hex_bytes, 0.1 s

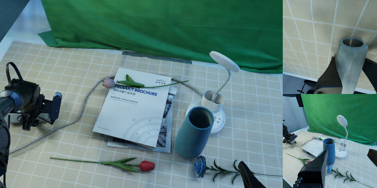R 251 472 149, -26 25 93, 97 2 26, 99. L -369 739 402, -26 95 20, -8 19 -98, 58. Camera 771, 0 84 55, 100 0 0

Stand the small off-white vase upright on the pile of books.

80080080080080080001180C7DA79C8328047E0D34
